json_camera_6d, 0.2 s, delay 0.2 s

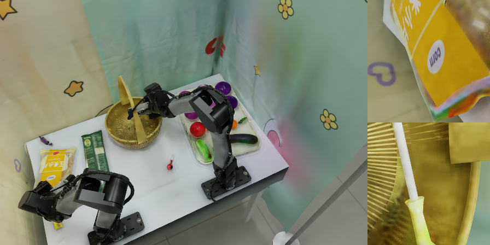R -170 -76 1381, -50 -9 86, -20 -96 -22, 23. L -517 252 1161, -48 -23 85, 45 76 46, 60. Camera 1164, -1 -59 -81
{"right": {"position": [-0.170, -0.076, 1.381], "rotation": [-0.839, 0.283, -0.464, -0.203, -0.955, -0.215], "gripper": 0.023}, "left": {"position": [-0.517, 0.252, 1.161], "rotation": [0.749, -0.607, 0.265, 0.453, 0.762, 0.463], "gripper": 0.060}}

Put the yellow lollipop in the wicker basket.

{"right": {"position": [-0.187, -0.085, 1.369], "rotation": [-0.810, 0.295, -0.507, -0.178, -0.947, -0.266], "gripper": 0.018}, "left": {"position": [-0.517, 0.252, 1.161], "rotation": [0.750, -0.607, 0.264, 0.453, 0.762, 0.464], "gripper": 0.060}}
